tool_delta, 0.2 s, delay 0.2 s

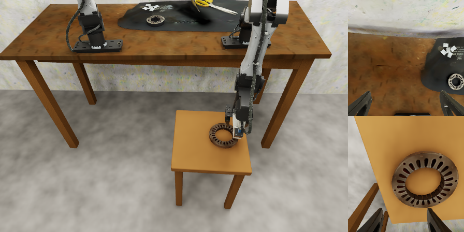R 238 746 609, 0 100 0, -98 0 19, 58. L -379 227 1146, 1 89 46, 100 -3 4, 93. Camera 539, -2 75 67, 100 2 0

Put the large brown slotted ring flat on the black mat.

R499496494500499499501
